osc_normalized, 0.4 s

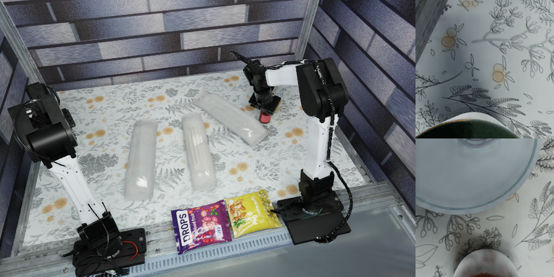R 401 -299 61, 31 -34 -89, -73 -68 1, 49. L 453 473 78, 55 20 -81, 34 -94 0, 65. Camera -355 103 851, 63 -14 -76, -21 -98 0

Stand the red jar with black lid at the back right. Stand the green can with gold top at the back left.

[0.000, 0.003, 0.394, 0.010, 0.015, -0.002, 0.26, 0.005, 0.001, 0.219, -0.004, 0.001, 0.001, -0.11]
